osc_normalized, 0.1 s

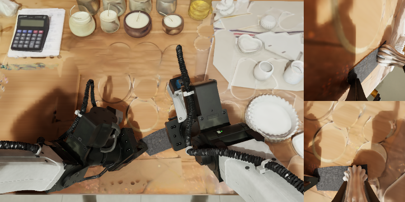R 266 -131 64, 49 20 -85, 37 -93 -1, 26. L 222 -40 12, 28 -68 -68, 26 -63 73, 0. Camera 34 -65 626, 47 0 -88, 0 -100 0

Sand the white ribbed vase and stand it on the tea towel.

[-0.038, 0.082, 0.000, -0.015, -0.005, 0.004, 0.57, 0.000, 0.000, 0.000, 0.000, 0.000, 0.000, 0.99]
